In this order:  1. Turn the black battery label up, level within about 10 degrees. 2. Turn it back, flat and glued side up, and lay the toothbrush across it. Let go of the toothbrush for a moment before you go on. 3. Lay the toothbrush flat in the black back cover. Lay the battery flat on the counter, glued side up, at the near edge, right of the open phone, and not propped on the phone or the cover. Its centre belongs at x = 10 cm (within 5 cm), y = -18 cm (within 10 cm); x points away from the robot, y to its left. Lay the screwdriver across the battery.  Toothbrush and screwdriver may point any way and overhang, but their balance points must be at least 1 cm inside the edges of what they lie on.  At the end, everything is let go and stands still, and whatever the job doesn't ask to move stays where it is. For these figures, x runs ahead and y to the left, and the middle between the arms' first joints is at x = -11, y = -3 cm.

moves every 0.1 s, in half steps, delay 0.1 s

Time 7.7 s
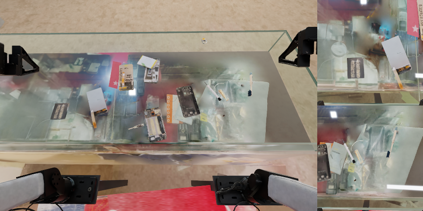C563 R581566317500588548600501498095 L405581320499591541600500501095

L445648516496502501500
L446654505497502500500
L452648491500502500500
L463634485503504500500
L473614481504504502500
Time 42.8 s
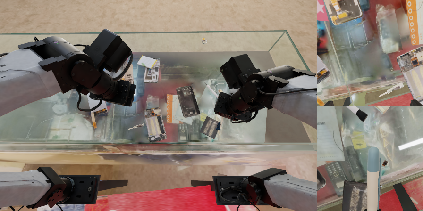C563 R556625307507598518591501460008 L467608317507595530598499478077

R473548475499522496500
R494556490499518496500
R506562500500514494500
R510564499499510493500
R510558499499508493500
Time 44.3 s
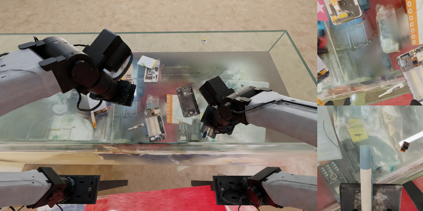C563 R551639303511598517587499450028 L467608317507595530598499478077

R502484499
R502468499
R500440500
R497412503
R495424504
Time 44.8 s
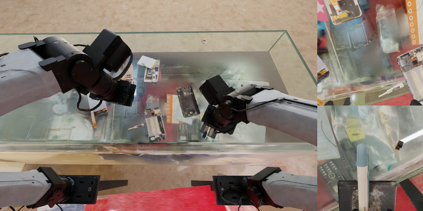C563 R551636303512598516587498450028 L467608317507595530598499478077

R499452498
R504480489
R504488489
R500488497
R498486501
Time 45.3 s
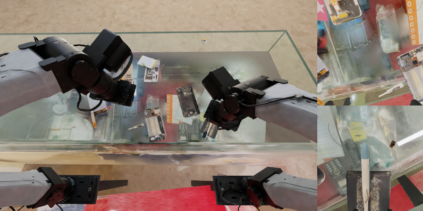C563 R551630303512598516587498450028 L467608317507595530598499478077

R497486503
R495488504
R497492503
R497496503
hold
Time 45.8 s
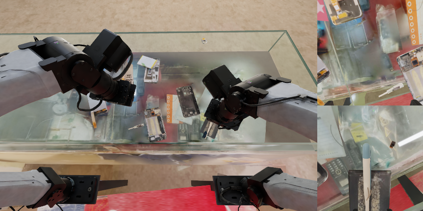C563 R551628304511598517587499450028 L467608317507595530598499478077

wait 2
R497522503498500501505
R495544504498500501505
R496558501
R499570496
R499560496
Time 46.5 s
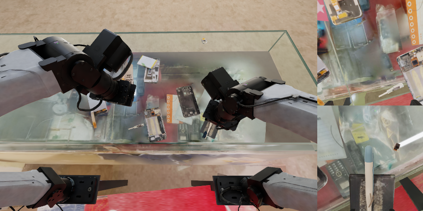C563 R551633304512598517587498450032 L467608317507595530598499478077

R496550498
R497536500
R497528497
R499522493
R501520492
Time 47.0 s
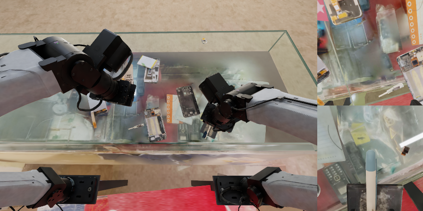C563 R550637305511598519587500450032 L467608317507595530598499478077

R502522487494498500494
R502522487494498500494
R502518487496498498488
R499510493497500500488
R499504498500500500488
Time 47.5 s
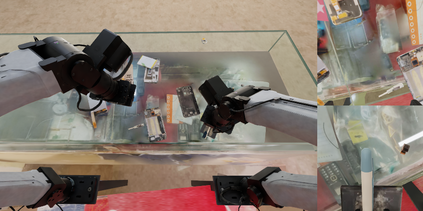C563 R551639304511598517587499450017 L467608317507595530598499478077

R497502500500500500490
R499500498500500500492
R500500497500500500495
R500500497500500500495
R500500497498500501495
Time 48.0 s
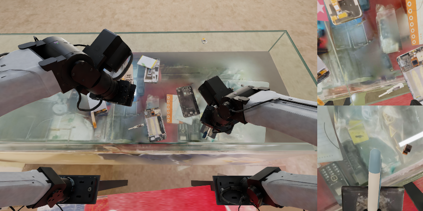C563 R551639304511598517587499450008 L467608317507595530598499478077

R500500497498500501504
R500482497
R500464497
R500438500
R498412507
R498426510
R501452502
R506480495
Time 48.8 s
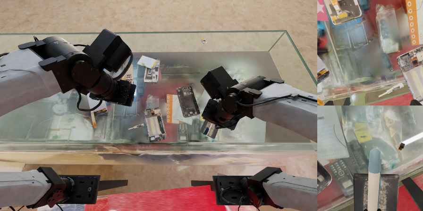C563 R550630305510598518587501450008 L467608317507595530598499478077

R506486495
R501486502
R500486506
R499486508
R498486510
